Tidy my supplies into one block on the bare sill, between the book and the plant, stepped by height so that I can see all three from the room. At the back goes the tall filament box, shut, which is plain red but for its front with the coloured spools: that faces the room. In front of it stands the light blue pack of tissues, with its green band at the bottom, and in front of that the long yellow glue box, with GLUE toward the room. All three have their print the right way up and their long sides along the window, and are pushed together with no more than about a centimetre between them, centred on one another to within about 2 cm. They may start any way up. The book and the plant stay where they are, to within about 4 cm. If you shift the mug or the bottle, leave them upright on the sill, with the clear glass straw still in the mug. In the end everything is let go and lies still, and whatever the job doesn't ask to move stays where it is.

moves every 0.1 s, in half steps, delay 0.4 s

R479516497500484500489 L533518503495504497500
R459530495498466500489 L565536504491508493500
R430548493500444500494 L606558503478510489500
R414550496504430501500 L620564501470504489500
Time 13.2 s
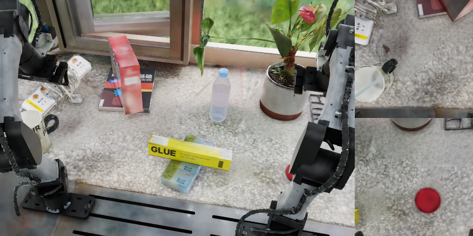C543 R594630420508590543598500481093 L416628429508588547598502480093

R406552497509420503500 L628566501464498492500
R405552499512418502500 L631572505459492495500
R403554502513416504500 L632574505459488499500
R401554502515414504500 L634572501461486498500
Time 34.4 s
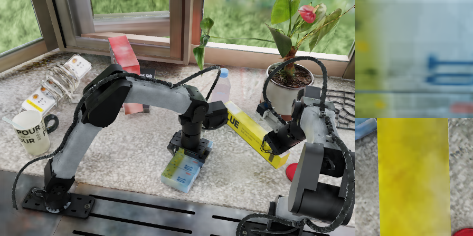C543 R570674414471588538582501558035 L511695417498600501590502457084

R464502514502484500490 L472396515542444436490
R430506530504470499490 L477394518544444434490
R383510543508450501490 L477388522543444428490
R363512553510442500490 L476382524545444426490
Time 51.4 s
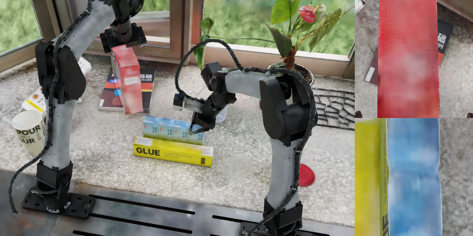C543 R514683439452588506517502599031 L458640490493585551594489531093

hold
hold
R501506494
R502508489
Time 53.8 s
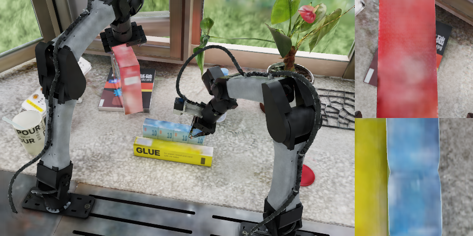C543 R514684437451587508517500599031 L458639491493585552594489531093

hold
R500504500
R500504500
R500504500
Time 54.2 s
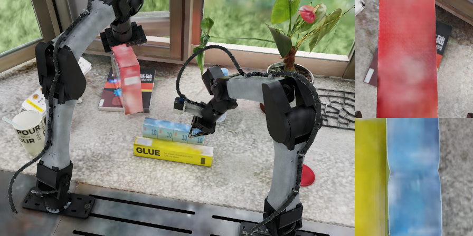C543 R514684437450586509517499599031 L458639491493585552594489531093

R500508500500500500529 L496504503496500503500
R500510500500500500529 L495508505492500503500
R500510500500500500521 L490526514487500506500
R502510500 L487542518483500507500
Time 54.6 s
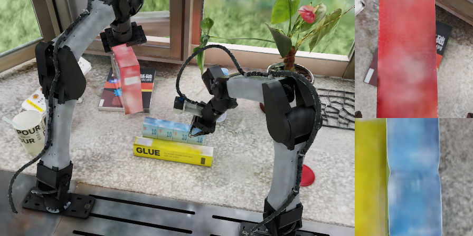C543 R514684437450586509517499599031 L458639491493585552594489531093

R517484495 L486556516481500507500
R533458493 L490560514481502507500
R552426483500506498534 L496552513483504505500
R567404479502514498534 L498546512484506503500
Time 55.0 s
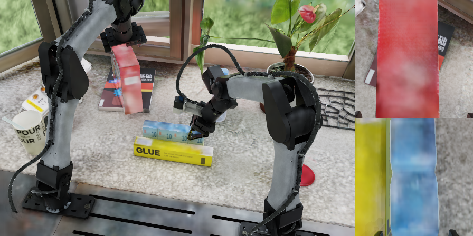C543 R514684438449586509517499599059 L457641493491586550594491533093

R563430463501536496519 L500540512486506502500
R551466451499554494500 L499536508488506500500
R544510446497572492500 L501532506490506500500
R540534457497582492500 L501528506490506500500
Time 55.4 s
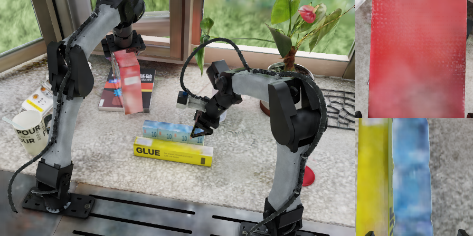C543 R518676438449585512519498598083 L455651496486590542594498535093

R536536474503590493500 L505520503492506499500
R538530486510596496500 L507516503494504499500
R541526489514598500500 L508506499496504499500
R543524493517600503500 L508504497496504499500
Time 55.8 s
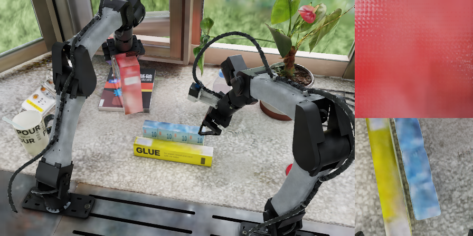C543 R524667429452584525539495592092 L453657498485592537594501535093

R548524494521602507500 L508504497496504499460
R550524494523602506500 L508504497496504499460
R553524491526602510500 L501508494494504501473
R555520491530602511500 L496510490493504505481
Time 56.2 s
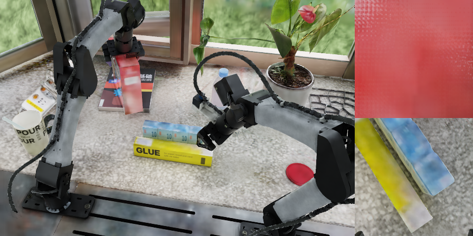C543 R527671420466584542570493571092 L453658499485592536594502535093

R559518490533600513500 L497510492493504505481
R561514490536598512500 L497510494494504503481
R562510494534586511500 L497510494494504503490
R562512496532572507500 L497510494494504503490
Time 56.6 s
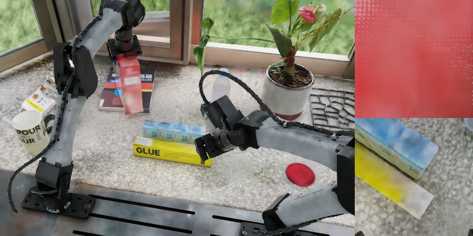C543 R530675414483580557592492538092 L455658500487592537594499535068

R557510503524552500500 L497510494494504503490
R548506506519536495500 L499510494494504503490
R538504508515524490500 L497510494496504503490
R534506507512516488500 L497510494496504503490
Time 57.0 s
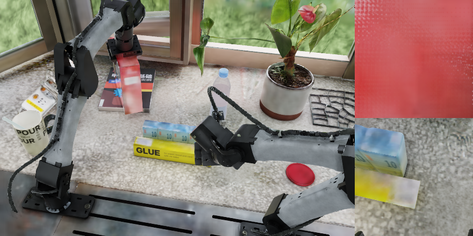C543 R532677410500573569600499502092 L455658500487592537594499534068

R531506505510512486500 L497510494496504503490
R529506505510510486500 L499508494496502503490
R525504506508508487500 L499508494494502503490
R519500505506506489500 L499508494494502503490
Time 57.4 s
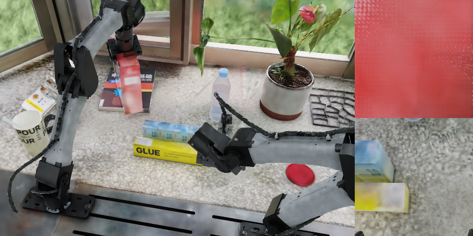C543 R535677410507569572599503488092 L455658500487592537594499534068

R511496504505504493500 L499508494496502503490
R507496503503502495500 L499508494
L497508494
L499508494
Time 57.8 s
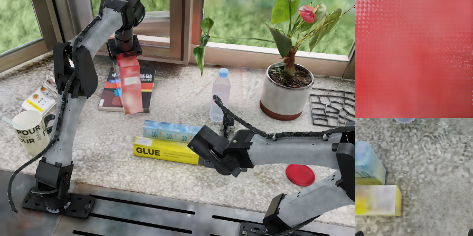C543 R538678410512567573599500484092 L454658500487592537594499534068

L499508494
L499508494
L495496495500502500490
L491486497502502498490
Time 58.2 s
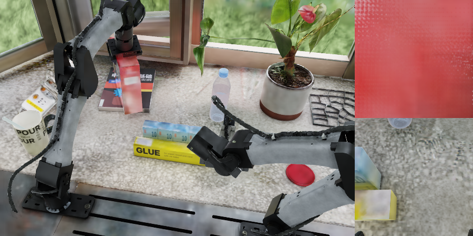C543 R539678411515565574598498482092 L454658500487592537594499534068

L488470500507502493490
L486454500513500490490
L482438501516500485490
L478420502519496481490
L474402500524494474490
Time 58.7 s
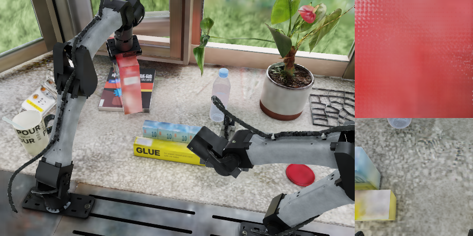C543 R539678411515565574598497482092 L454658500488592537594499533068

L470382501529490469490
L459380484528474473490
L452380467527460479490
L448386444526442486490
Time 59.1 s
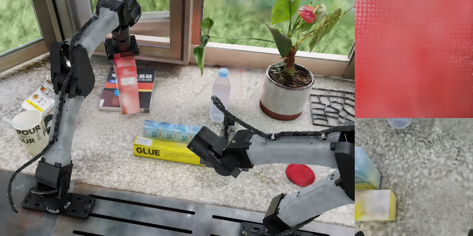C543 R539678411515565574598497482092 L453658499491593537596498528068

L443390426525426490490
L443394414525416494490
L447398411528410497490
L451400413534408498490
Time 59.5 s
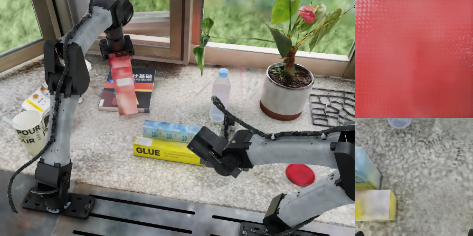C543 R539678411515565574598497482092 L450657497495594534596495529067

L451404411536408500490
L451410411537408504490
L447416409537408504490
L448424415539410504490
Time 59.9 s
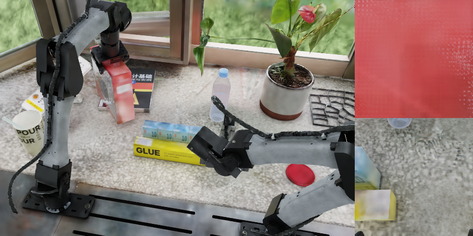C543 R539678411515565574598497483092 L444658484483595525583500556067

L448430419541414503490
L454440430539420502490
L461446446540426500490
L470444479550440498490
